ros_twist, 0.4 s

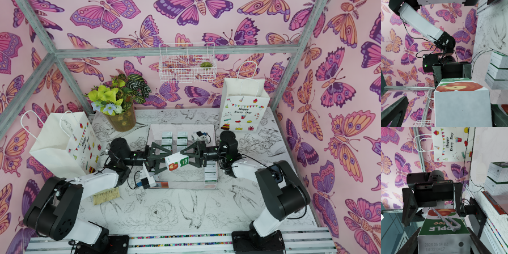R 275 -22 224, -6 100 -3, -6 -3 -100, 50. L 249 33 246, -7 -100 0, 2 0 -100, 92. Camera -133 -40 919, 62 -1 -78, -3 -100 -1

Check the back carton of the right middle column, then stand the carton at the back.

right_twist: {linear: {x: 0.034, y: -0.020, z: -0.005}, angular: {x: -0.28, y: -0.06, z: -0.09}}
right_gripper: {position: 0.039}
left_twist: {linear: {x: -0.004, y: 0.124, z: 0.005}, angular: {x: -0.01, y: -0.03, z: 0.50}}
left_gripper: {position: 0.092}
